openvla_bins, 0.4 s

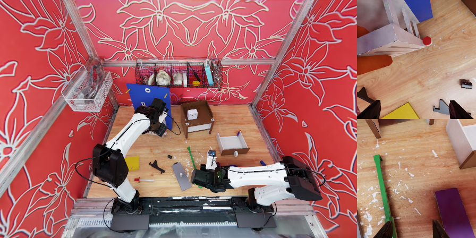R 156 259 788, 1 -9 100, 100 9 0, 46. L -130 57 833, -6 31 95, 85 51 -11, 78. Camera 862, -1 -66 -75

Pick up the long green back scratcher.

111 157 123 131 110 110 124 105 108 120 132 131 93 215
